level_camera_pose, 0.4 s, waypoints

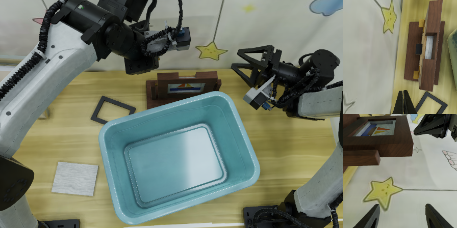R 193 589 353, -94 1 34, 0 -100 3, 62. L -23 538 328, 41 87 27, 15 23 -96, 2. Camera 726, 3 95 33, 100 -3 0
R548647338406501534500400503062 L494634332541587527515523404002

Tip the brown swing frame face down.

R545654340404501528499400500062 L498642335541587526508525404003
